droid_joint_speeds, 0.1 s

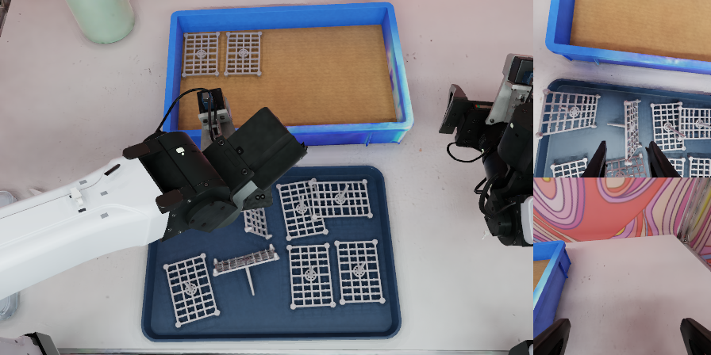R joints 2 98 26 54 8 4, 418 -313 103, 95 -11 -30, -12 -99 -2, 96. L joints -53 90 67 -46 -25 -57, 263 67 134, 51 0 -86, 12 -99 7, 39. Camera -2 1 725, 41 3 -91, 1 -100 -3

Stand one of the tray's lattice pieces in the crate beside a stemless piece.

[0.00, 0.00, 0.00, 0.00, 0.00, 0.00, 0.00, -0.05, 0.07, 0.01, 0.06, -0.01, -0.03, 0.60]
